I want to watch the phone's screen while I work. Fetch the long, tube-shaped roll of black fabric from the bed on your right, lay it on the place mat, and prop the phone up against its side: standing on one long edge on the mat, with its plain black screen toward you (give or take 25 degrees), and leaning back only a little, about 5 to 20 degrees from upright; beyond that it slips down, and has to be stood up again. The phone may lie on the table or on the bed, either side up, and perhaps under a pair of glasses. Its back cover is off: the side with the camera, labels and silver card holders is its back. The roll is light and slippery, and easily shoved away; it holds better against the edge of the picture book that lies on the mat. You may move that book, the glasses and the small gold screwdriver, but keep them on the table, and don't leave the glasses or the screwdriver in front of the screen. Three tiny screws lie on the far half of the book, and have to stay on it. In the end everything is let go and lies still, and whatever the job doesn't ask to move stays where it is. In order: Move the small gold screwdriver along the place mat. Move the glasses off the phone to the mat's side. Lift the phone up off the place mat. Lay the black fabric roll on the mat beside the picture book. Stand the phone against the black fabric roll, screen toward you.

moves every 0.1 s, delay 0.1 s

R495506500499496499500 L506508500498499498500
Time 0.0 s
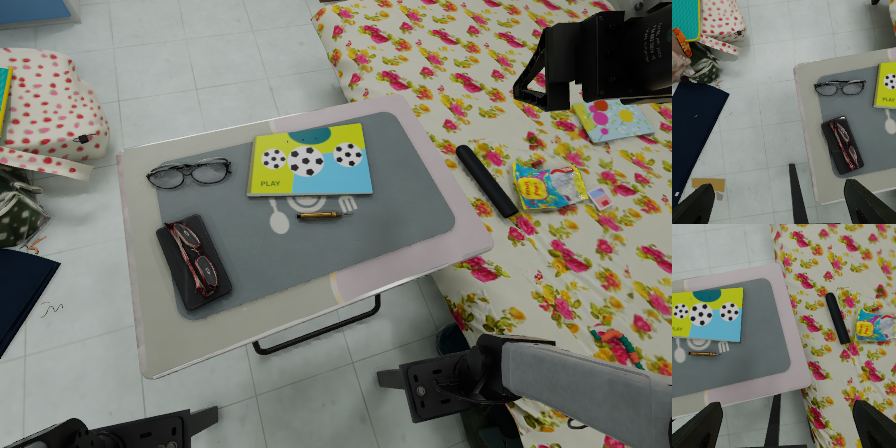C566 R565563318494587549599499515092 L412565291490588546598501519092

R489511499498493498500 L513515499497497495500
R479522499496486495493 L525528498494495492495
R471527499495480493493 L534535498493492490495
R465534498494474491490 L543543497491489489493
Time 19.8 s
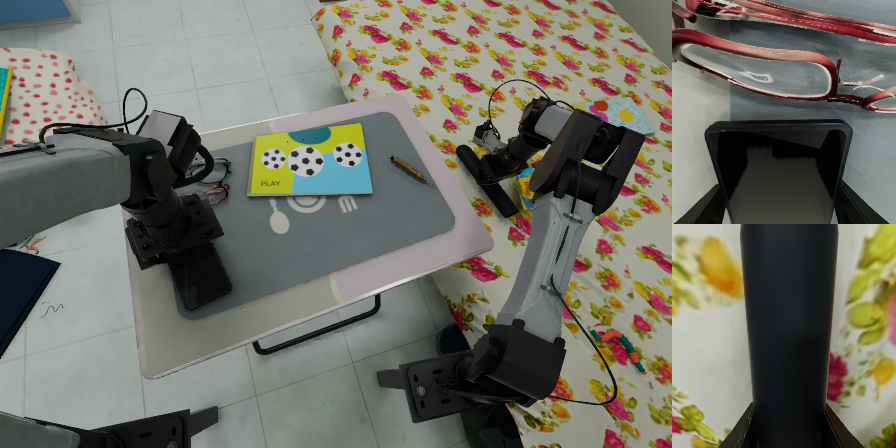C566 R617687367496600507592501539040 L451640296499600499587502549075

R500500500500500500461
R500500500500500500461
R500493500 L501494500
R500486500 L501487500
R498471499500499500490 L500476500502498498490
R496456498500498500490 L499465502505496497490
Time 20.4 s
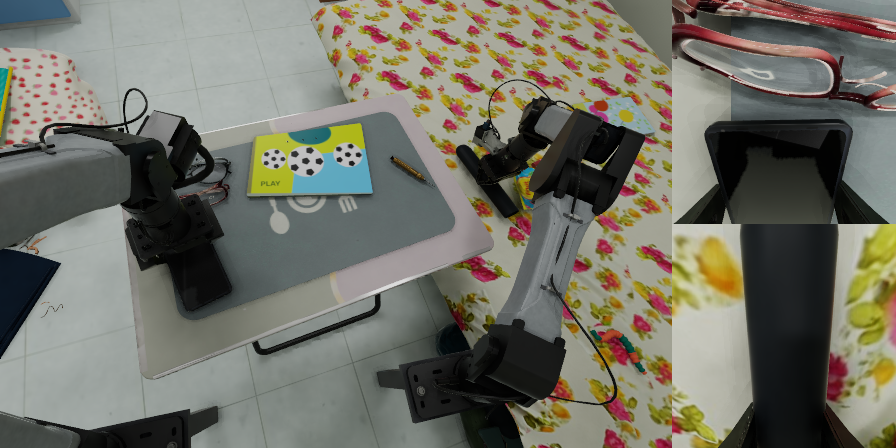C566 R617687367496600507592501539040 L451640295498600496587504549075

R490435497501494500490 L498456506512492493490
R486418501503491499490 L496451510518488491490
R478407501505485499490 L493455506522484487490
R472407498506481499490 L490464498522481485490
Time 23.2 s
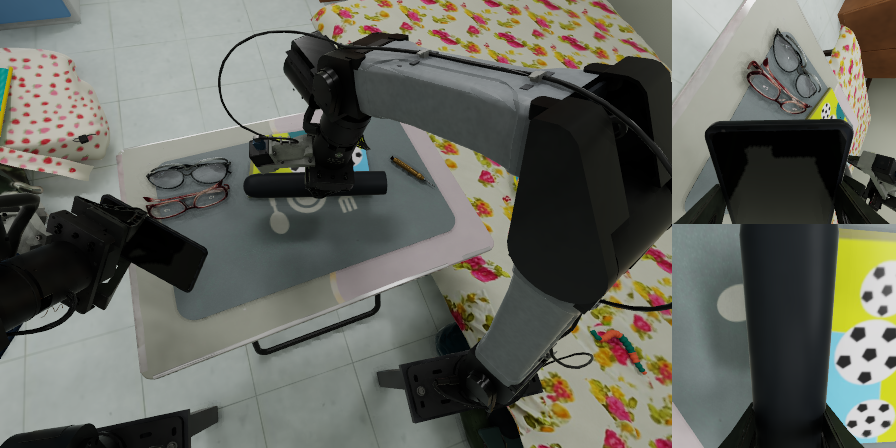C566 R503628322485599501492498600040 L443611291524572565539431561075

R500506490496500500490
R501506491496500500490
R501506491496500500490
R501506491496499500490
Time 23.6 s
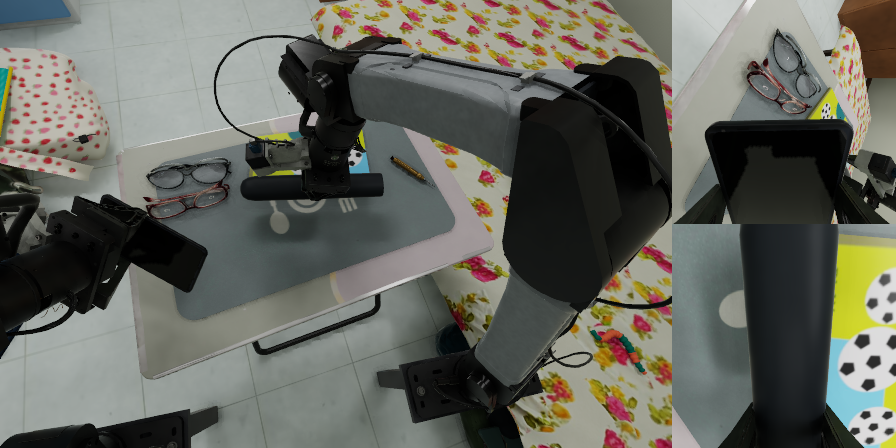C566 R503628321485599500493498600040 L443611291524572565540431561075

R500505492497499500490
R500503494
R499501496
R500500498
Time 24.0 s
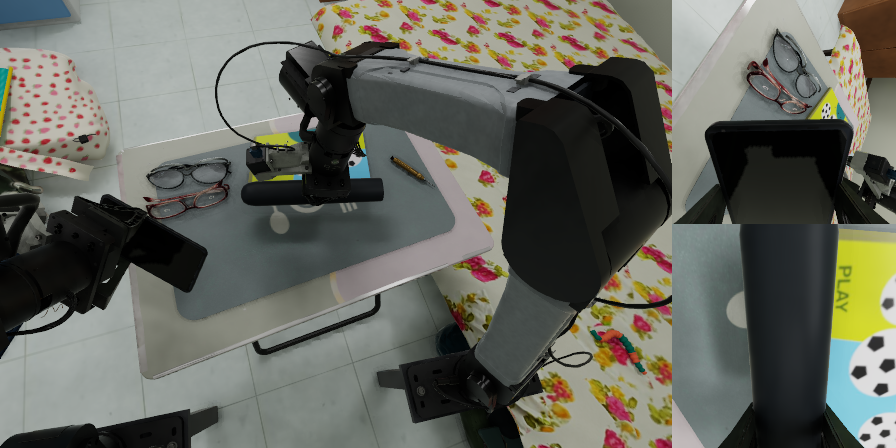C566 R503629320485599498492501600040 L443611291524572565540432561075

hold
hold
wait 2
R500503500500500501490
R500507500
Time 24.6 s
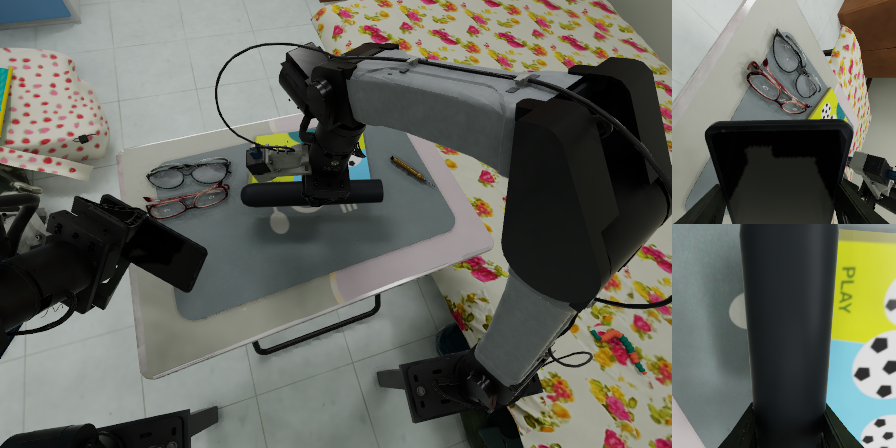C566 R503630319485599497492502600040 L443611291524572565540432561075

R499512501501500502490
R498515502502501503490
R499517501
R500517500
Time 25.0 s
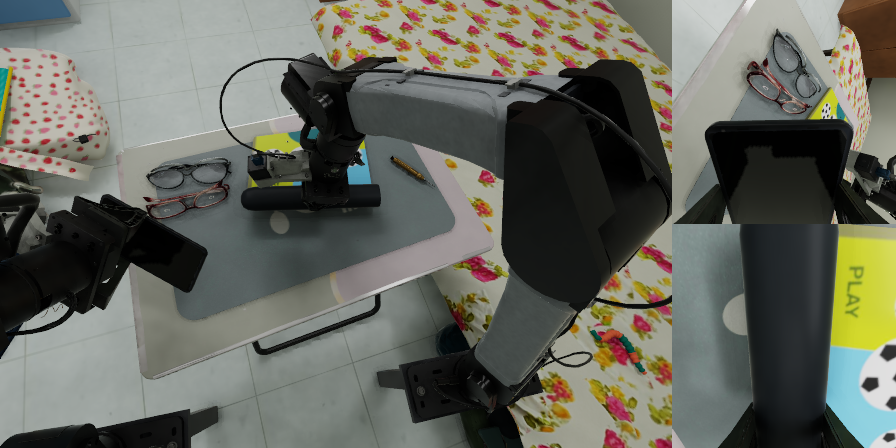C566 R502634319482598499492500600040 L443611291524572565540432561075

R500514501
R500511501
R500506502
R499503502
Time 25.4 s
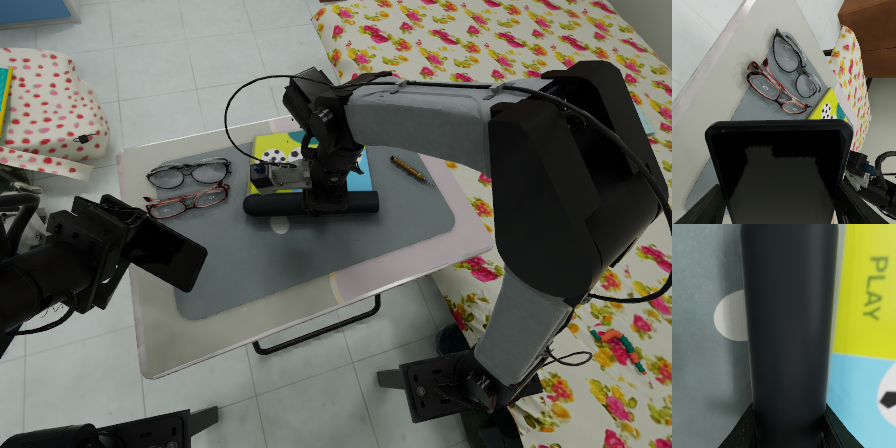C566 R503638319482598498492500600040 L443611291524572565540432561075

R499501502
R499501502
R499501502
R499501502
R500501502
hold
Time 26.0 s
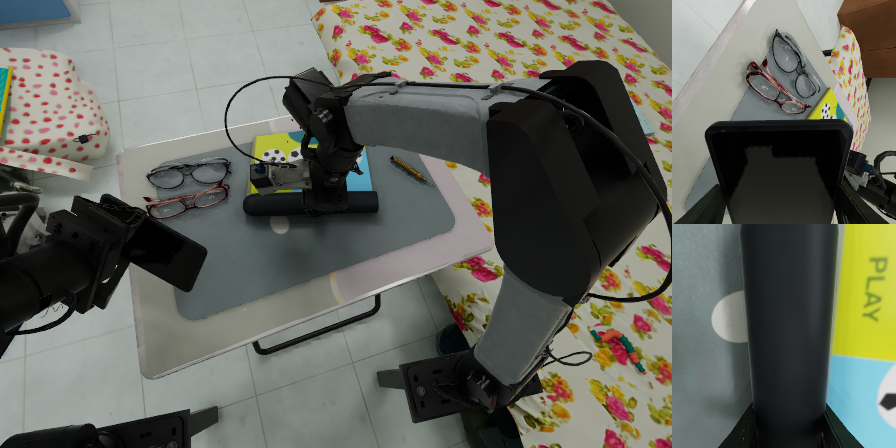C566 R502638319482598499492500600040 L443611291524572565540431561075

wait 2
R500501501500500501539
R500501501500500501539
R500501500500500500531
R502501498
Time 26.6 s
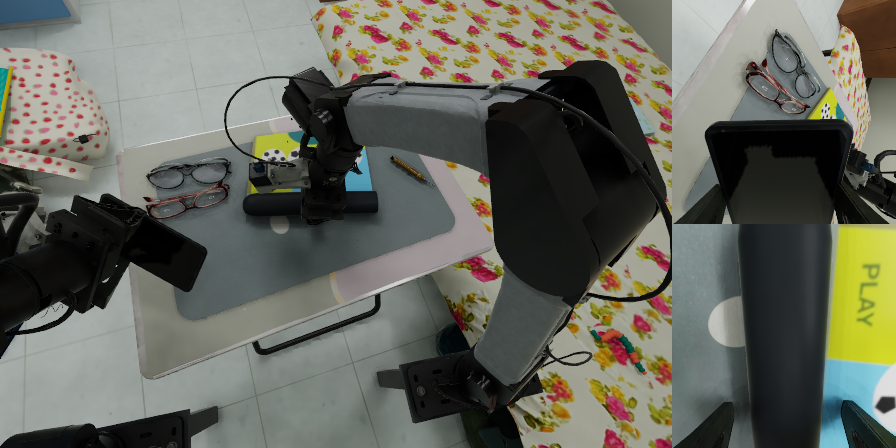C566 R502638319481598499493499600077 L443611291524572566540431561075

R502501499
R502500499
R502500499
R503493499
R505487500
R505472501500500501500
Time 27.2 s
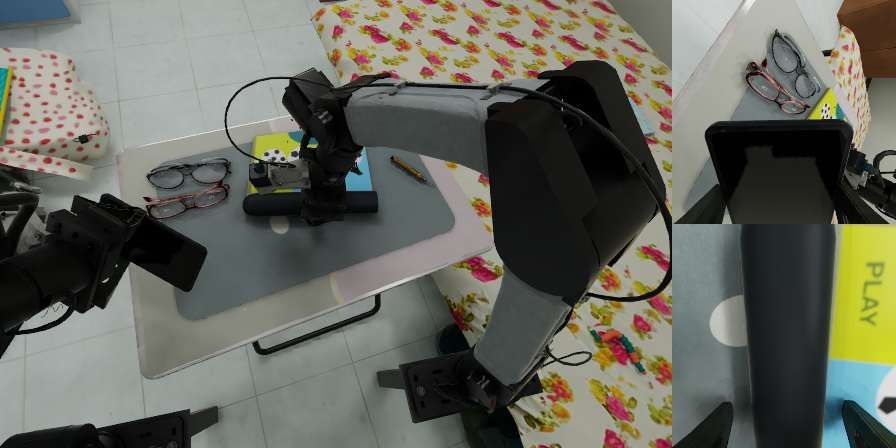C566 R502638318482598498492500600077 L443611291524572566540431561075

R504458501501501502500
R495445504502504508500
R484433507503508514500
R474431501499513519490
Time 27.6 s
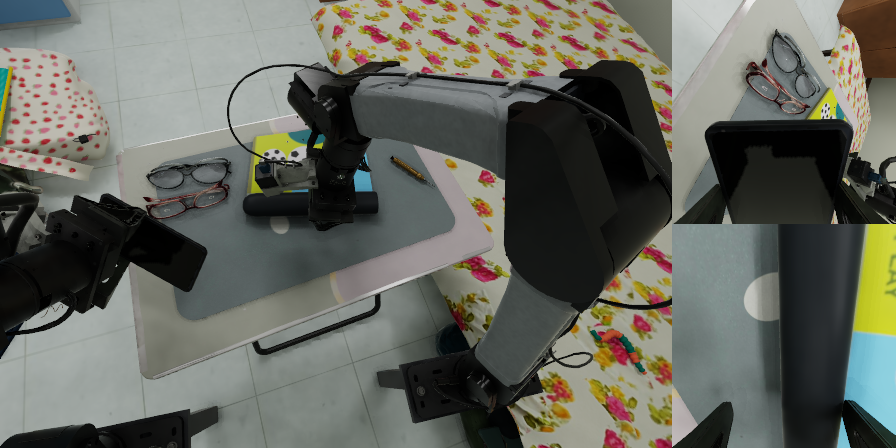C566 R505630315483598492495507600077 L443611291524572566540431561075

R468435495495518522490
R461442488489521524487
R457445482485522525492
R453448477481522525489
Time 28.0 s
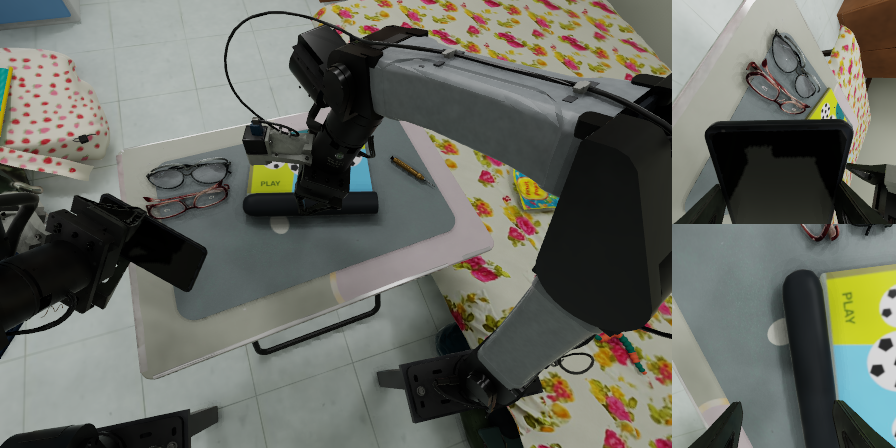C566 R497618312464592488513518597061 L443611291524572566540431561075

R449449472478520525492
R446451470475518524488
R447454467472516522492
R452457467472514519490
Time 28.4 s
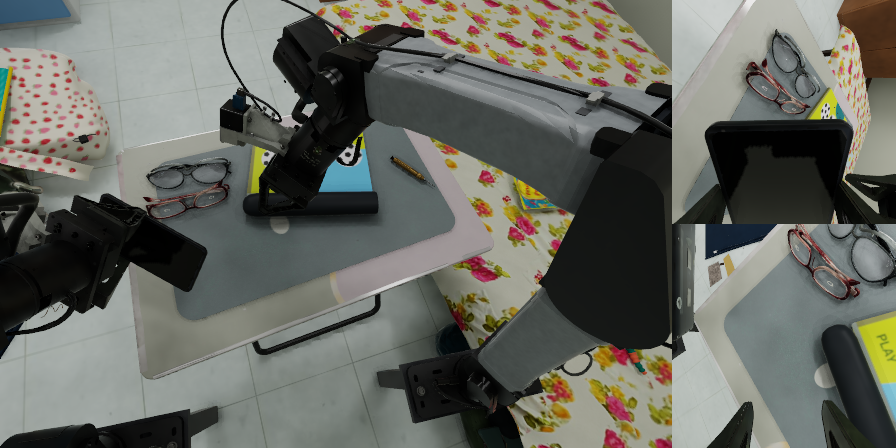C566 R482609304443579477525543586046 L443611291524572566540431561075

R457461468472511516493
R468468472475508512494
R477474476479506509500
R487481483486504506500
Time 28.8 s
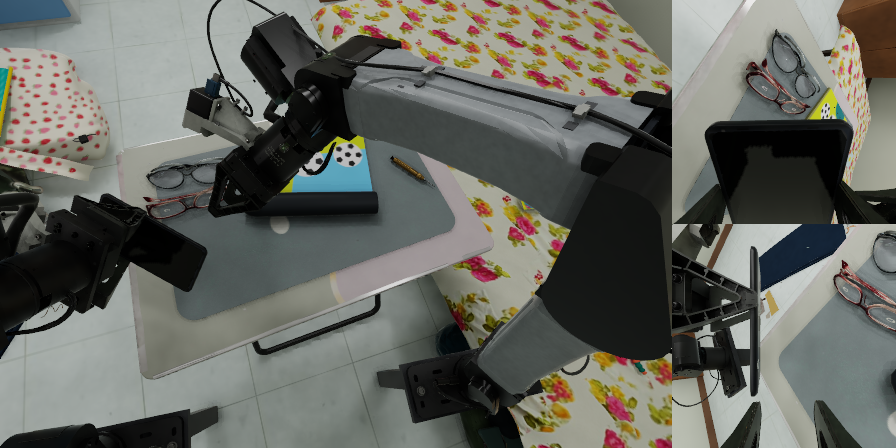C566 R470602298430563468526565571037 L443611291524572566540431561075

R493485489491502504500
R496487493496500503500
R497487495499499503500
R497488496501499503500
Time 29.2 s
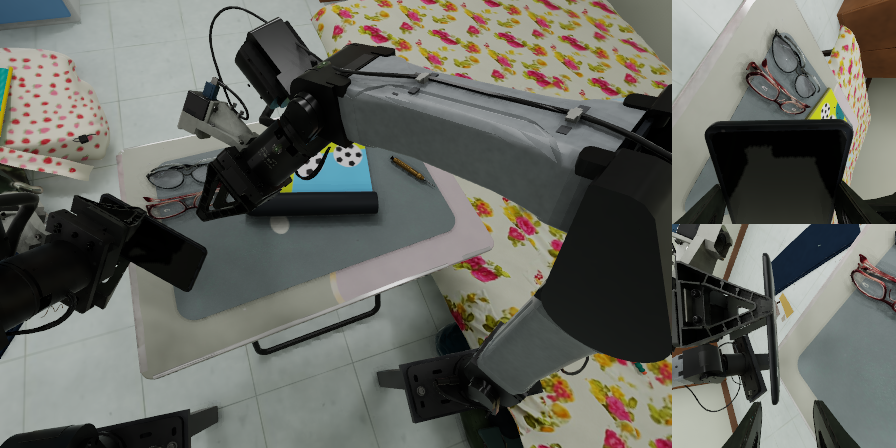C566 R469602296428560465528571565037 L443611291524572566540431561075

R497488496501499503500
R497489497501499503500
R498489498502499503500
R499490500502499503500
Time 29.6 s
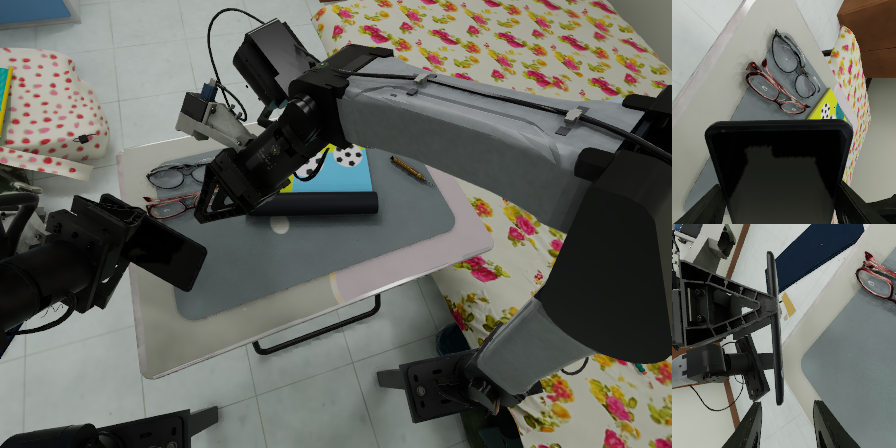C566 R468601295428559463527572564037 L443611291524572566540431561075

R499491501502500502500
R499493501
R499496501
R499497501
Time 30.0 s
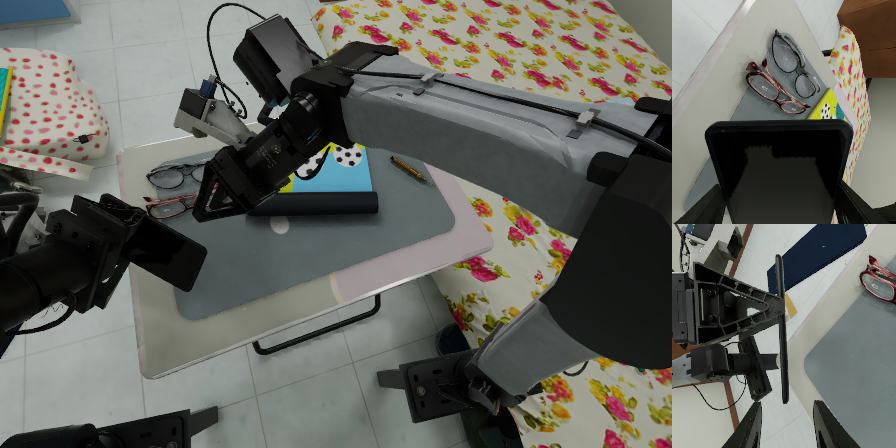C566 R468599295428559464526572565037 L443611291524572566540431561075

R499498502
R499498502
R499498502
hold
hold
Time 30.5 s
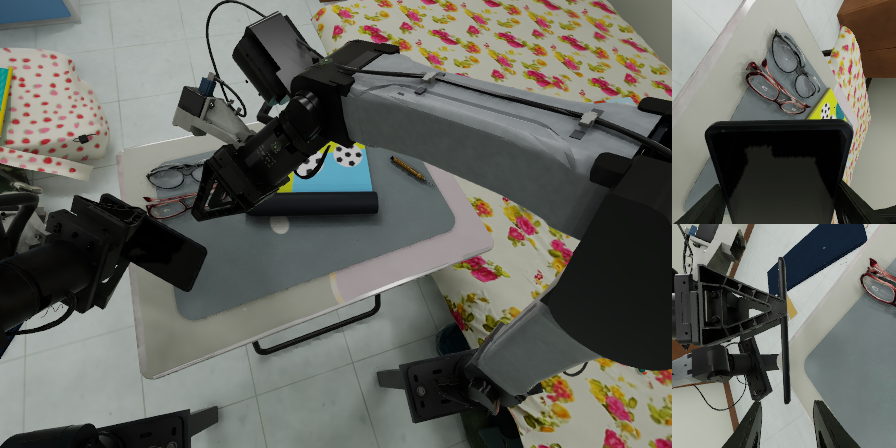C566 R468599295427558464525572565037 L443611291524572566540431561075

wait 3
R497503499501499500500
R494506497
R488511494501499501500
R485516492500499501500
R484525488
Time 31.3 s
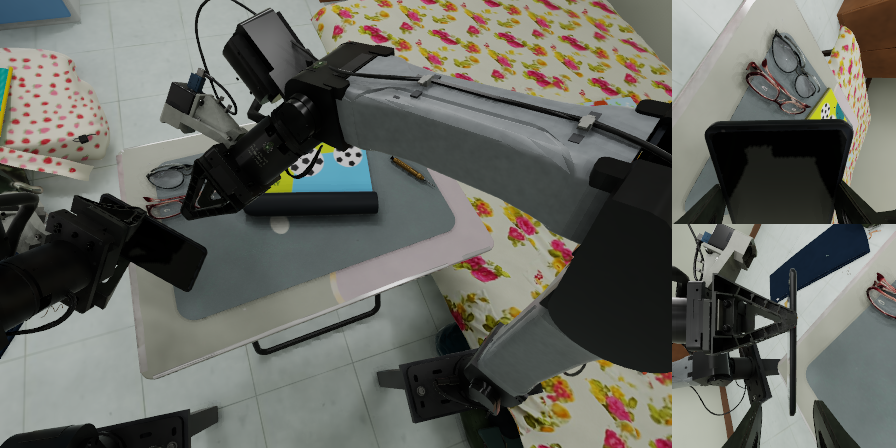C566 R463596294424556465519569570037 L443611291524572566540431561075

R485535485496500495500
R487542485494500493500
R489546487494501491500
R493544491494502490500
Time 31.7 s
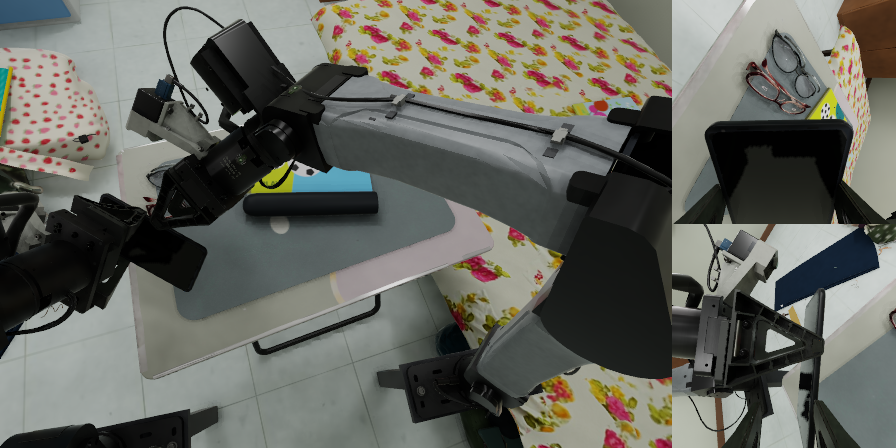C566 R456598290423553465515569571037 L443611291524572566540431561075

R496540493494503491500
R500535496495502492500
R504533497495502492500
R506533496495502492500
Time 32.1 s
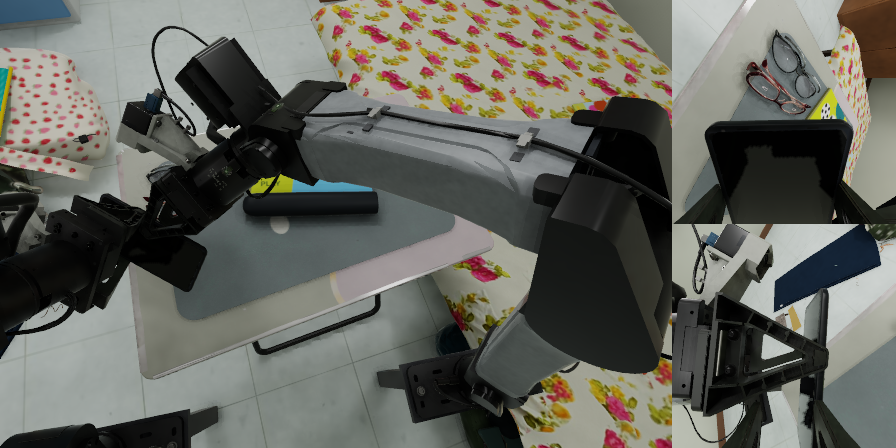C566 R454600289423554465516569571037 L443611291523572566540431561075

R506533496495501492500
R506533496495501491500
R506532496495501491500
R506530496495501492500
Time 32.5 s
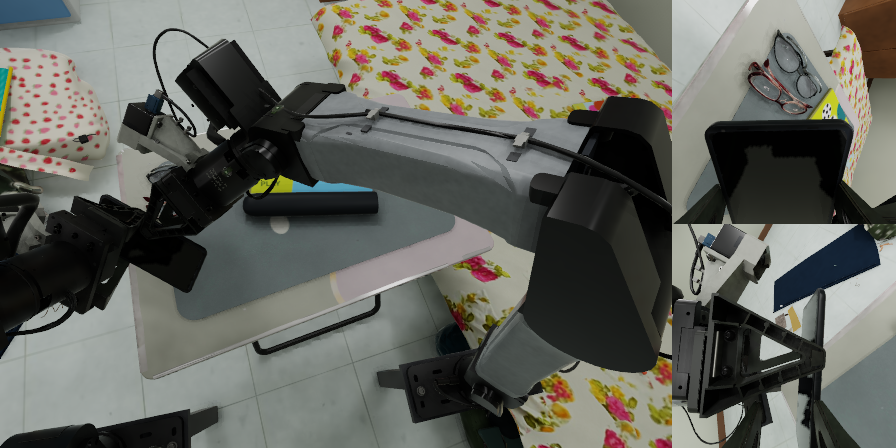C566 R454602290424555465518569570037 L442611290523573565540432562075

R505524496496500494500 L502498501
R502507499
R500494501
R499492501
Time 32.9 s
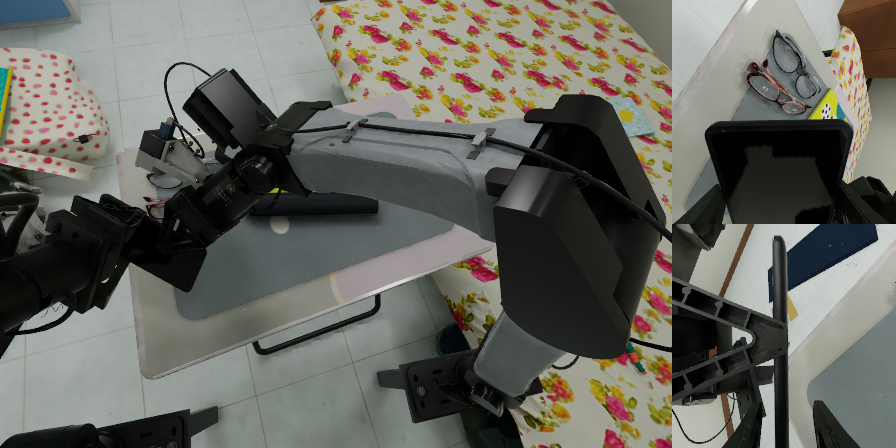C566 R455610288428558463523571567037 L443611291523572565540432561075

R499492502
R499492501
R499492502
R499492502
R499492502
R499492502
R499493502
R498493501501500502463
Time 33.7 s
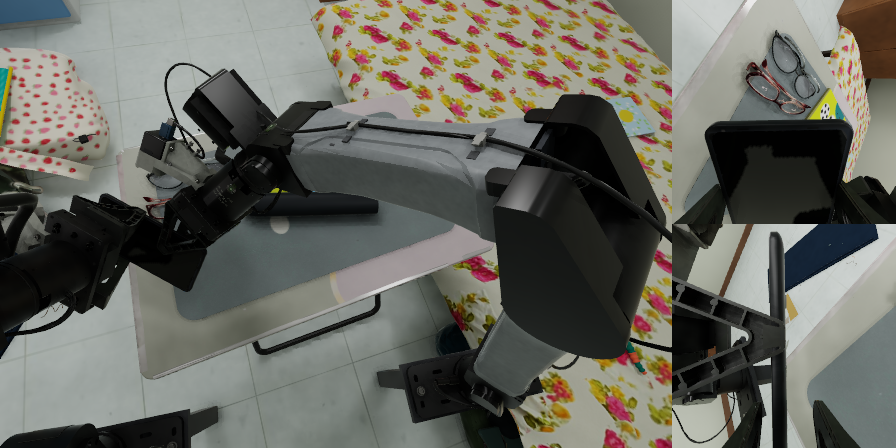C566 R455611288428558463523571567037 L443611291523572566540431561075

R498493501501500502463
R499494501501500501487
R499498502501501500494
R499498502501501500494
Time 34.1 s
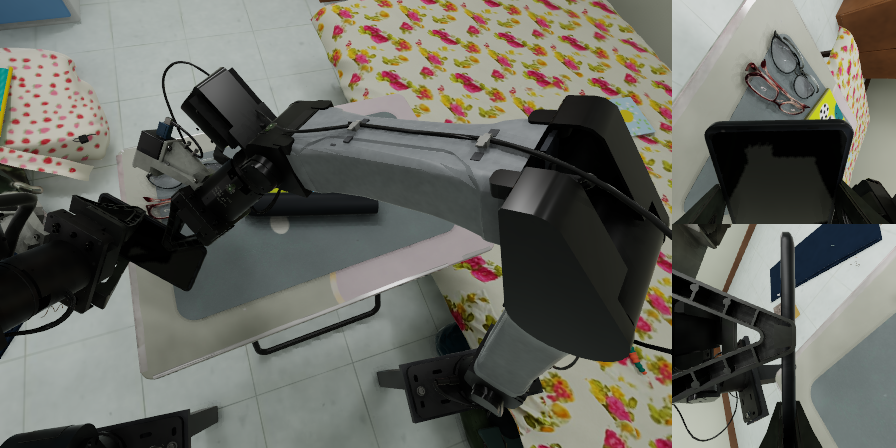C566 R455609287428558462522571567007 L443610291523571566540431560075

R499498502501501501494
R499498502
R499498502
R499498501 L500502500
R499498501 L500502500
R499499501 L499502499
L499502499
L500502499
L500502499
L500503499
L500503499
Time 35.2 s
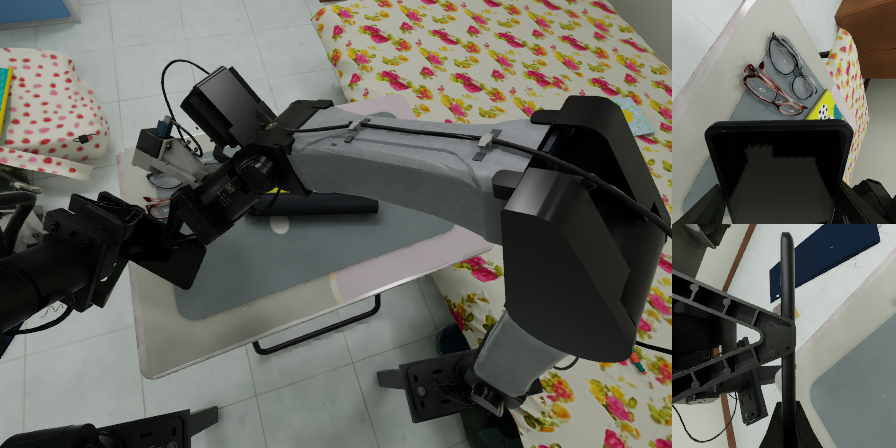C566 R455609288427557463521571567007 L443610291523571567540431560075

L501503499
L501503498
L501503498
L501503499499500500519
L501502499499500500519
L500502499499500500516
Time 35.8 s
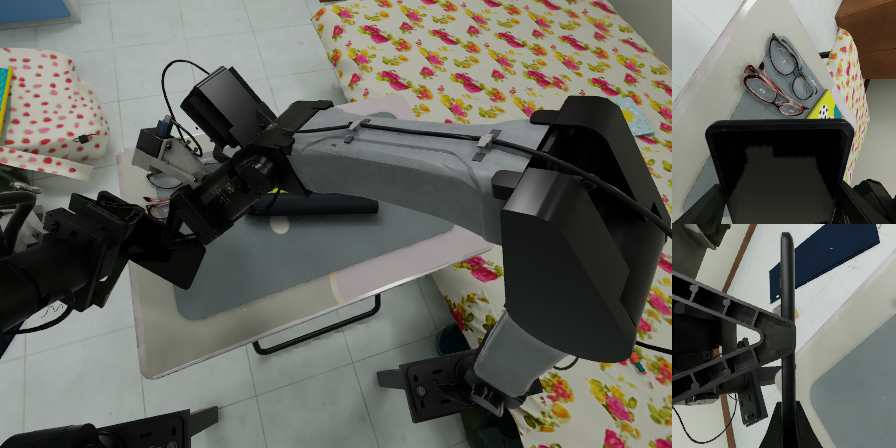C566 R454608289426557465521570568007 L443611291523572565539432561091

R503503496
R503503496499498498494
R503503496
R502502498 L498496496
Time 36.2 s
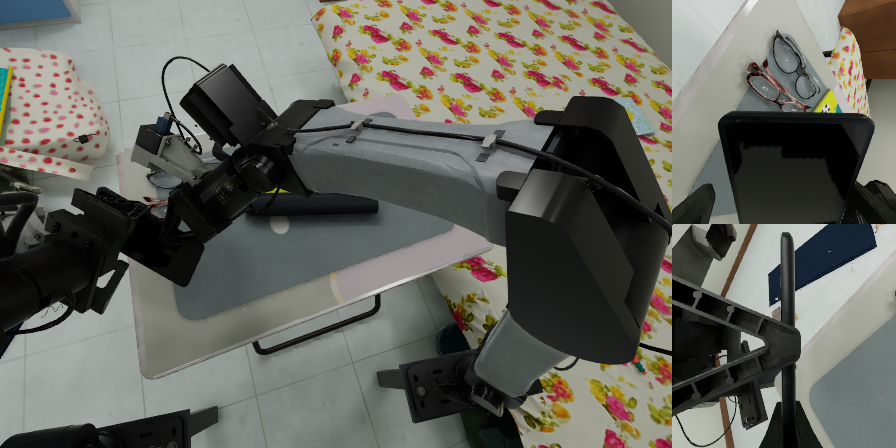C566 R455609288427558464523571567007 L443611291523572565539431561092

L497492492
L492485491
L485478491
R507502507503500499494 L472477498503501503500
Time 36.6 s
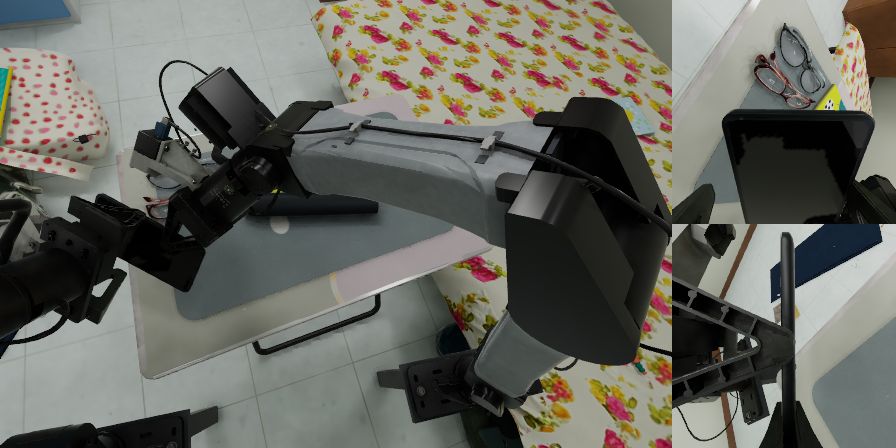C566 R455608286427557462520571568007 L442610287526573563538433564092

R516503511507501498494 L462477503504501504500
R530503515513498497494 L459480513505503504500
R541503514518495497494 L461485518506506504500
R554508517523491495494 L469489517506507503500
